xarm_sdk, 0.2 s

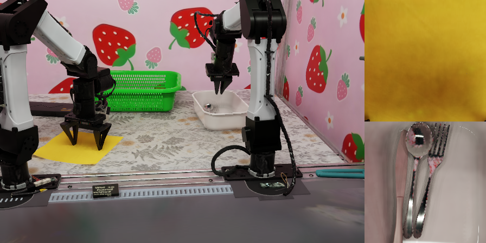R 385 -262 112, 32 2 -95, 4 -100 -1, 15. L 208 163 15, -2 3 -100, -45 -89 -2, 87. Camera -891 -11 514, 92 -9 -37, -10 -100 0
right.set_servo_cartesian([385.0, -261.5, 111.9, -179.3, -18.8, 1.8])
right.set_gripper_position(129)
left.set_servo_cartesian([208.4, 163.2, 14.7, -179.0, 1.5, -26.7])
left.set_gripper_position(770)

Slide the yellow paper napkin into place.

right.set_servo_cartesian([416.4, -247.0, 79.5, -179.8, -18.0, -3.6])
right.set_gripper_position(118)
left.set_servo_cartesian([209.4, 120.5, 4.1, -179.6, 1.3, -18.3])
left.set_gripper_position(765)
